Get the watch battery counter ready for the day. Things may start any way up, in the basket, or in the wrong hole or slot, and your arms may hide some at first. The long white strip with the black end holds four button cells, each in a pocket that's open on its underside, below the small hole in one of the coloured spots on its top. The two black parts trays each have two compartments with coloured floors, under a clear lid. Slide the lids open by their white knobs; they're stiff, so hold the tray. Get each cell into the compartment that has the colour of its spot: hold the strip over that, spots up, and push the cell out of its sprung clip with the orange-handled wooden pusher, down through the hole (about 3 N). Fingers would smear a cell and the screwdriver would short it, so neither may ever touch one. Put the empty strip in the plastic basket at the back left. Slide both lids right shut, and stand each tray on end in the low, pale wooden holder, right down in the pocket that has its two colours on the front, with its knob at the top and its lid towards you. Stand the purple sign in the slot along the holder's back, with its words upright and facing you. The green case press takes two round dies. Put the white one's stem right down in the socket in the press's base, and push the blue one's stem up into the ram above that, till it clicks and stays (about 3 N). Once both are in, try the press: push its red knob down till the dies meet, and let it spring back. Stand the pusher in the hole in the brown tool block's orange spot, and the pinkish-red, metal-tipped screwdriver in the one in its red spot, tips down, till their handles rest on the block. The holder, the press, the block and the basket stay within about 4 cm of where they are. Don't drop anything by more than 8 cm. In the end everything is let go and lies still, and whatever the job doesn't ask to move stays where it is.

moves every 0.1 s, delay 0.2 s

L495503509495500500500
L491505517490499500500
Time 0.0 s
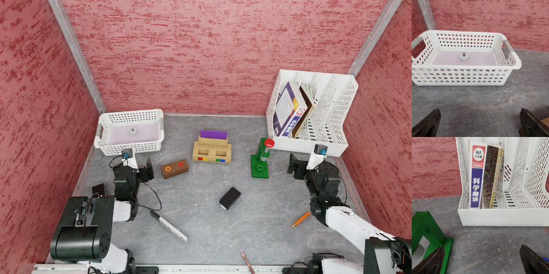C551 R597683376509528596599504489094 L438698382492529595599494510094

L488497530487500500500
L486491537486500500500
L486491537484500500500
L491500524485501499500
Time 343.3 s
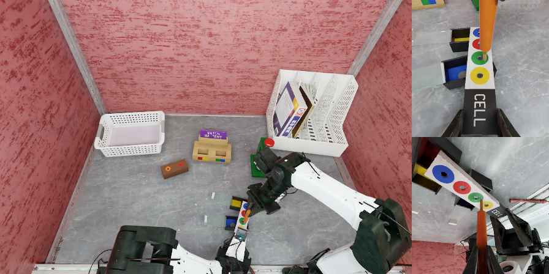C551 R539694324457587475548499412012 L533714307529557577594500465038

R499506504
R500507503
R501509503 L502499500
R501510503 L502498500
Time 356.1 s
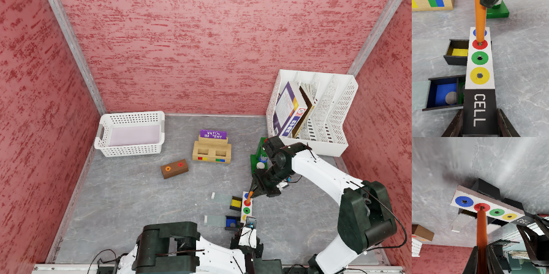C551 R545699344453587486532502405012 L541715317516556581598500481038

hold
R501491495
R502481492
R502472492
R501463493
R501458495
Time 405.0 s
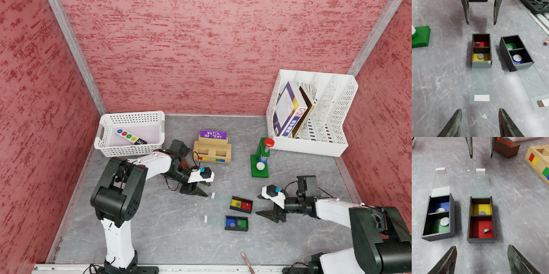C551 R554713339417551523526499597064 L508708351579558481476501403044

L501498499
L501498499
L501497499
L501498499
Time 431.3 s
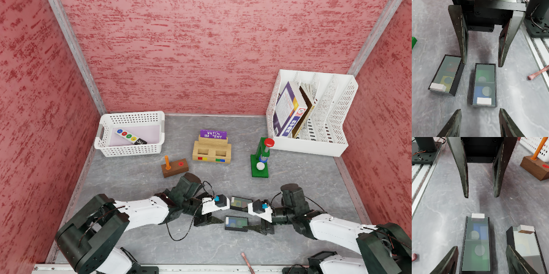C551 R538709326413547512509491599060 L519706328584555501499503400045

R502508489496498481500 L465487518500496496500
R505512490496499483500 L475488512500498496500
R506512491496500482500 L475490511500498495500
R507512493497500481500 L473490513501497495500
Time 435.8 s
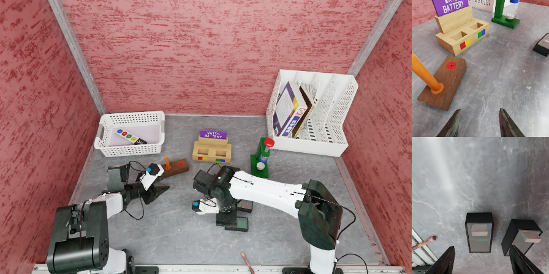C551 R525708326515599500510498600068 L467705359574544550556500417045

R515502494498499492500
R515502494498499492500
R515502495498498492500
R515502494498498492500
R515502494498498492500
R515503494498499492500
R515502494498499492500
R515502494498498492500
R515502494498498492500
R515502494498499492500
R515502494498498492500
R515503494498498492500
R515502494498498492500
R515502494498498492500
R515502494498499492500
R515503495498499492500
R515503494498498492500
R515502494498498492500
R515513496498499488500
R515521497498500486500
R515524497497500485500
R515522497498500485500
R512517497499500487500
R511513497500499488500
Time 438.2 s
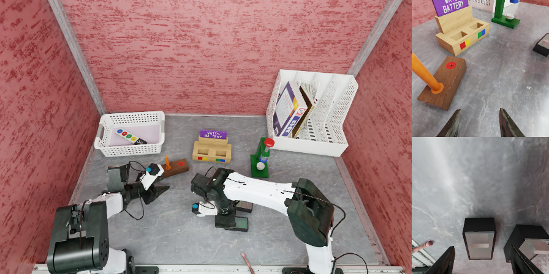C551 R526714326521598498510500599068 L467705359574544550556500417045

R512510496499499489500
R513509496499499489500
R513509497499499489500
R513510496499499489500
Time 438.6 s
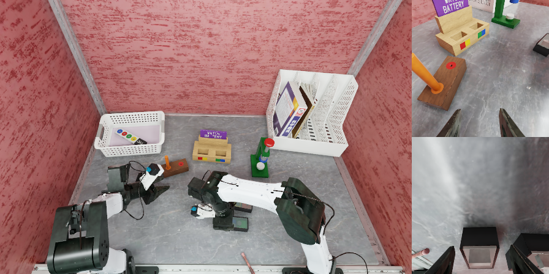C551 R525718326526597498511499599068 L467705359574544550556500417045

R514511495499499488500
R514509495499498489500
R514506496499498490500
R514503496499498491500
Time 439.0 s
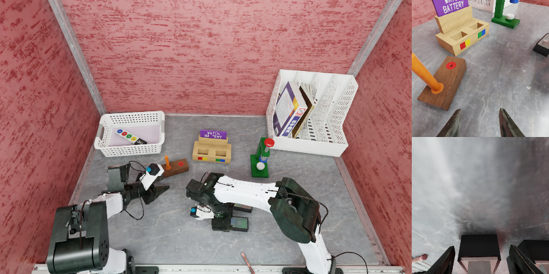C551 R525721326529596498512499599068 L467705359574544550556500417045

R513502497499499492500
R513502496499499492500
R513502496499498492500
R514502496499498492500
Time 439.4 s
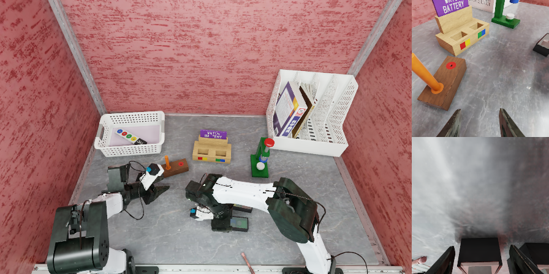C551 R525721326530595498512499599068 L467705359574544550556500417045

R514502496499498492500
R514502496498498491500
R514502496498498491500
R514502496498498491500
R516501495498498491500
R516501495498498491500
R515501495498498492500
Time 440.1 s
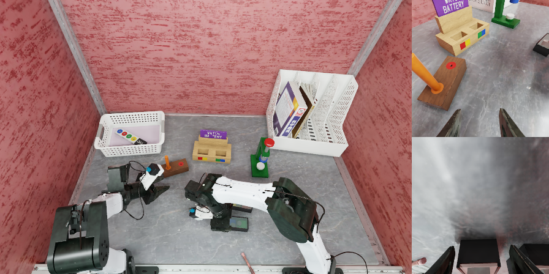C551 R525721326530595498512498599068 L467705359574544550556500417045

R514500495498498493500
R514501495498498493500
R514501495498499493500
R514501495498499493500
R513501495498499493500
R514501495498498493500
R514501494498498493500
R514501495498498493500
R513501495498499493500
R514501495498499493500
R513501494498499493500
R513501494498498493500
R513501495498498493500
R514501495498498493500
R514501495498499493500
R514501495498499493500
R514501495498499493500
R513501495498498493500
R513501495498499493500
R512501495498499493500
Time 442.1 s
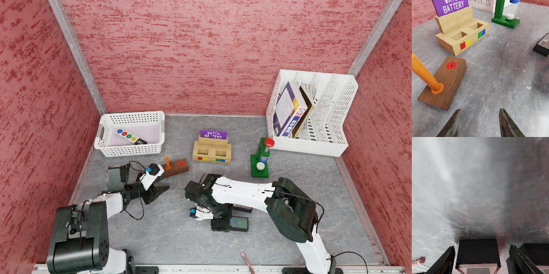C551 R525721326531595498511498599068 L467705359574544551556500417045

R511501495498499494500
R511500495498499494500
R510500496499499495500
R510500496499499495500
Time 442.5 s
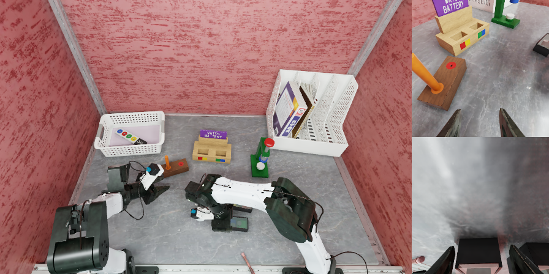C551 R526722326533594498511498599068 L467705359574544551556500417045

R509500496499499495500
R509500496499499495500
R509500496498499495500
R509500496498499495500
R509500496498499495500
R509500496499499496500
R508500496499499496500
R508501496499499496500
R508501496499499496500
R508501496499499496500
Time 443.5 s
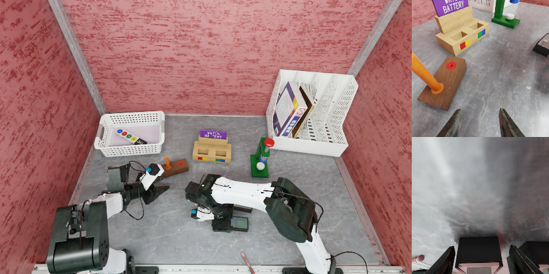C551 R527721326534594498511498599068 L467705359574544551556500417045

R508501496499499496500
R508501496499499496500
R507501497498499497500
R506501498
R503501499
R502501499
R502501500
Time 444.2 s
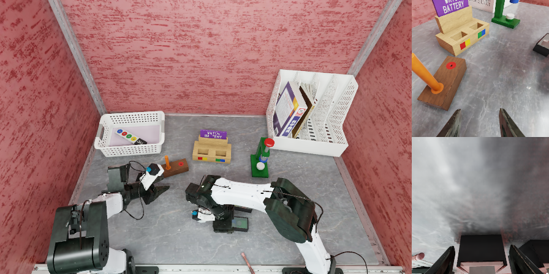C551 R528721325536593498510498599068 L467705359574544551556500417045

R502501500
R502501500
R502501500
R502501500
R502501500
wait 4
R500500499500500500460
R500500499500500500460
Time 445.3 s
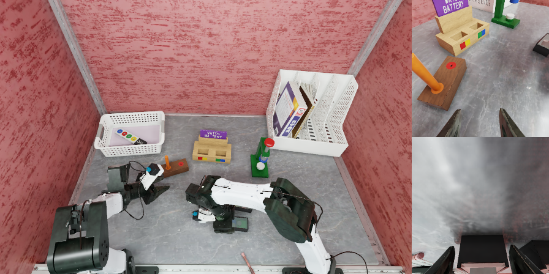C551 R528722325537593497510499600068 L467705359574544551556500417045

R500500500500500500460
R500500500500501500460
R500500500500501500460
R499500500500500500460
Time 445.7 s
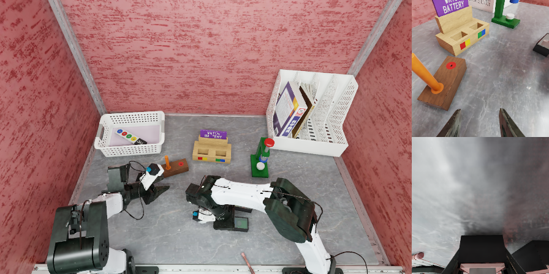C551 R528722325537593497510499600044 L467705359574544551556500417045

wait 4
R499482500501501505490
R499465499501501510490
R497450508505503516490
R496438519510506521490
R494440530515510521490
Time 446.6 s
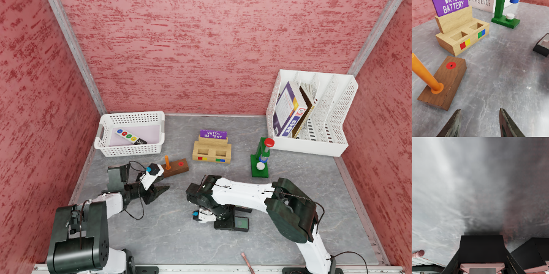C551 R529719325535594498510499600044 L467705359574544551556500417045

R494448536517512519490
R490459540519515517490
R487463545522517517490
R484466549524518519490
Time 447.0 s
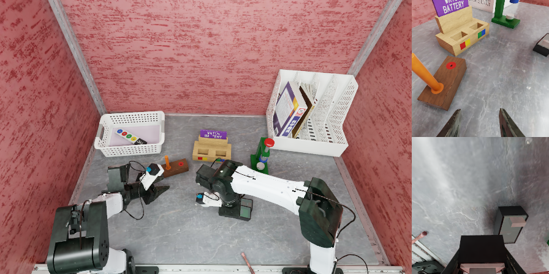C551 R529705332519598505519491598044 L467705359574544551556500417045

R481467551526519520490
R481467553527519521490
R482467554528520522490
R484466554528520522490
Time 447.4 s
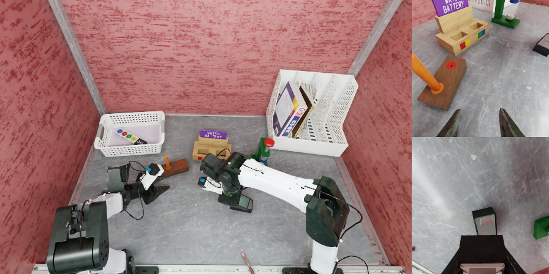C551 R528701343512598517534479592044 L467705359574544551556500417045

R487467554527520523490
R488467553527520523490
R488467554527520524490
R486465554528520524490
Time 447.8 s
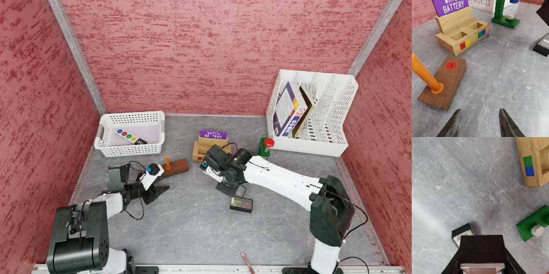C551 R526699355505594533552469580044 L467705359574544551556500417045

R485463553529520525490
R485461553530520526490
R485460552530520526490
R486458553530520527490
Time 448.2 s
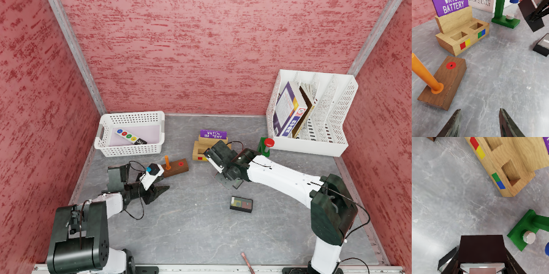C551 R525699366500588548567464565044 L467705359574544551556500417045

R486456554531520528490
R488457554530521528490
R490459554529521527490
R491462553529522527490
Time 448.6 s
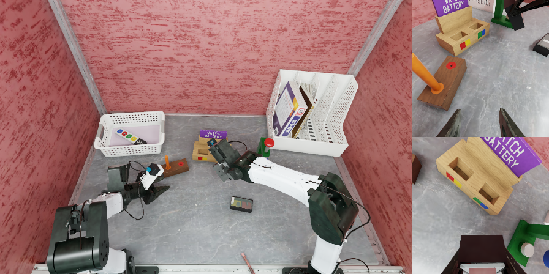C551 R524697377497577564581465546044 L467705359574544551556500417045

R494468551527522526490
R496471546526523526490
R498471542526523526490
R499475536525524526490
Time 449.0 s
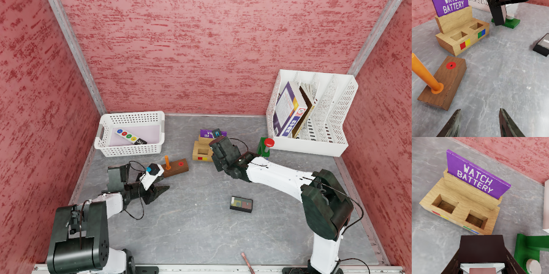C551 R523695388498564577593472526044 L467705359574544551556500417045

R499478531523523524490
R500480526521521522490
R498480522516516517490
R496476519512512514490
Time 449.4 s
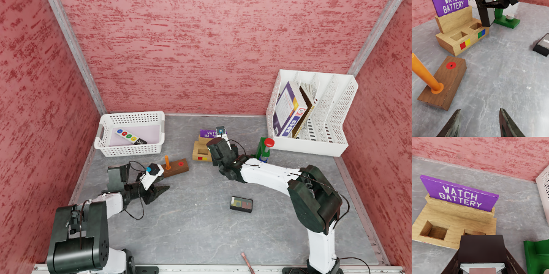C551 R523697396505554584598482505044 L467705359574544551556500417045

R493478517508509512490
R493481515506508510490
R494483514504507508490
R494485513503507507490
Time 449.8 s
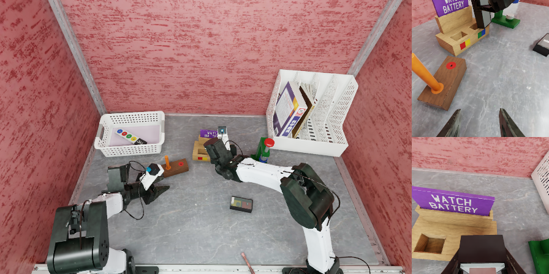C551 R523698399510552585599487496044 L467705359574544551556500417045

R495485511504506507490
R497484509505505507490
R498484508506504506490
R498484508506503506490
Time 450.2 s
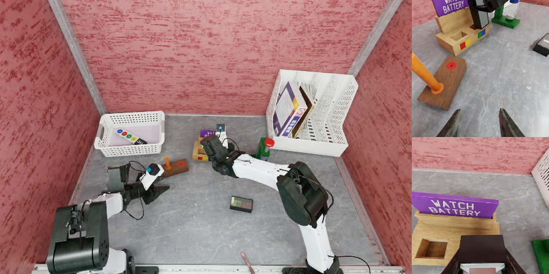C551 R522699400513554583599488493044 L467705359574544551556500417045

R498484508506503506490
R498484508506503506490
R498484508506503506490
R498484508506503506490
R498484508506503506490
R497484508506503506490
R497484508506503506490
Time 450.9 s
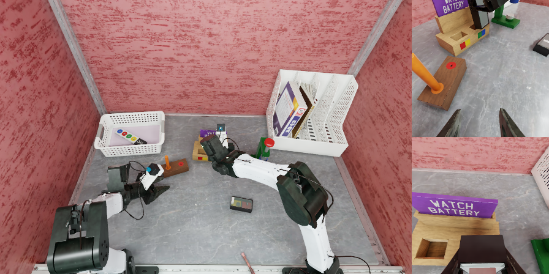C551 R522699400513555583599488492044 L467705359574544551556500417045

R497484508506503505490
R498485508506502504490
R498485508506502504490
R498485507506502504490
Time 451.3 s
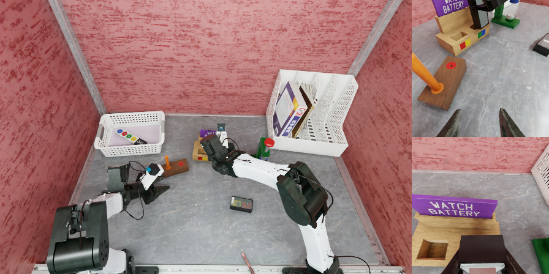C551 R522699400513555583599490491044 L467705359574544551556500417045

R498485507506502504490
R498485507506502504490
R498485507506502504490
R498485507506502504490
R498485507506502504490
R498487506505502504490
R498489505504501503490
R499493503
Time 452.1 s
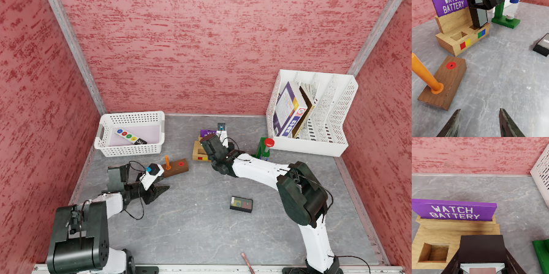C551 R522697401513553584599492490044 L467705359574544551556500417045

R500496501
R500497501
R500497500
R500497500
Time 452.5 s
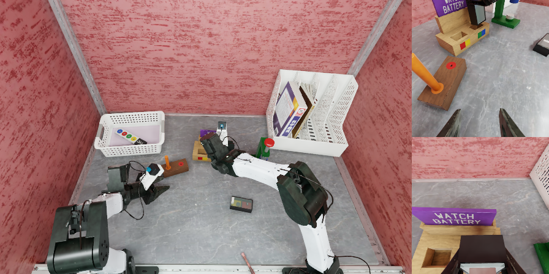C551 R521696402513551585599494489044 L467705359574544551556500417045

R500497500
R500500500
R501503500
R501505500
R502509500
R502513499499500498490
R503515498
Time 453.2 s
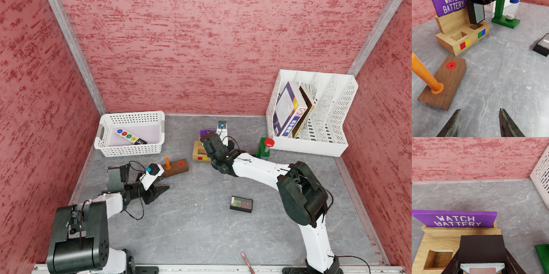C551 R521695403512550586599495489044 L467705359574544551556500417045

R503519497498500497490
R503520497498500498490
R503519496
R503520497
